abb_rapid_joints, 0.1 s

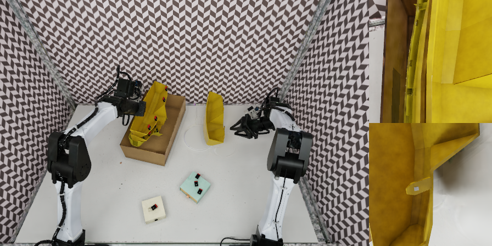R joints -13 130 108 -62 -50 7, 475 -281 110, 23 72 -65, -19 -62 -76, 34. L joints -16 125 112 -35 0 -3, 565 147 159, 63 -18 -75, -24 -97 4, 3. Camera -117 -60 870, 64 1 -77, 0 -100 0
T_ROB_R: MoveAbsJ [-13.5,129.9,108.1,-62.2,-49.5,6.5], vmax, fine, tool0;
T_ROB_R: g_MoveTo 33.9;
T_ROB_L: MoveAbsJ [-16.1,125.2,112.0,-34.7,0.0,-2.6], vmax, fine, tool0;
T_ROB_L: g_MoveTo 2.9;

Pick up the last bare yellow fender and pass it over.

T_ROB_R: g_MoveTo 34.3;
T_ROB_L: MoveAbsJ [-16.1,125.2,112.1,-34.8,0.0,-2.6], vmax, fine, tool0;
T_ROB_L: g_MoveTo 21.6;
